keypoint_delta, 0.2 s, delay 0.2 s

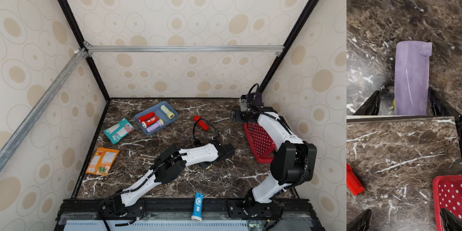R 388 707 561, 2 83 56, 100 0 -4, 93. L 175 860 365, -15 94 32, 84 -5 54, 63. Camera 879, 0 78 63, 100 -1 0

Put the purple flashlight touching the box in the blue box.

R500500500500500500500500500 L501499504509496506501501503
